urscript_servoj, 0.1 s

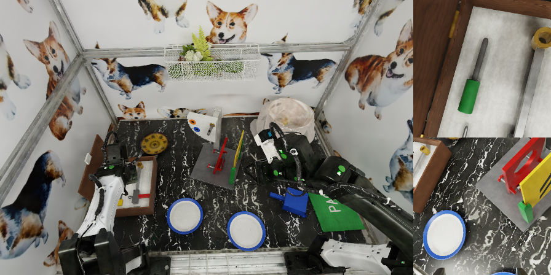R joints 45 64 77 -54 -1 25, 221 -80 313, 51 53 -68, 45 -84 -31, 47. L joints 10 72 53 -41 -13 -2, 294 392 152, 44 30 -84, 30 -94 -18, 33. Camera -128 69 894, 63 -1 -77, -3 -100 -1
servoj([0.7780, 1.1184, 1.3436, -0.9488, -0.0154, 0.4415]) # right
rq_move(125) # right
servoj([0.1669, 1.2502, 0.9209, -0.7160, -0.2315, -0.0352]) # left
rq_move(163) # left

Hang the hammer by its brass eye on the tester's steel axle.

servoj([0.6606, 1.0857, 1.3055, -0.9079, -0.3672, 0.2645]) # right
rq_move(123) # right
servoj([0.1814, 1.4004, 1.0791, -0.9204, -0.1126, 0.0331]) # left
rq_move(159) # left
